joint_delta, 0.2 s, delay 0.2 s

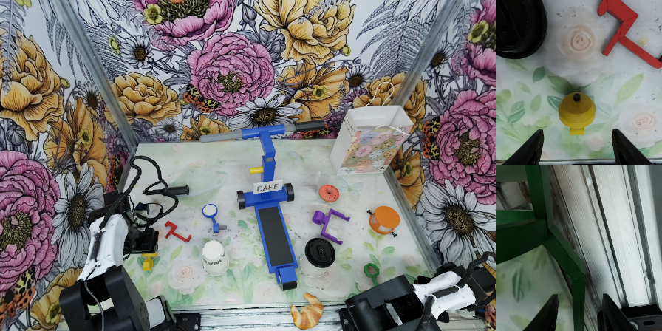R joints -75 50 25 -55 0 34, 39 -444 30, 5 -17 -98, -94 32 -10, 43. L joints 24 75 52 -62 2 23, 206 388 83, 9 -1 -100, 0 -100 1, 68. Camera -109 72 860, 64 -2 -77, -3 -100 0

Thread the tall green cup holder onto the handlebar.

R500500500500501502457 L500500500500500500501
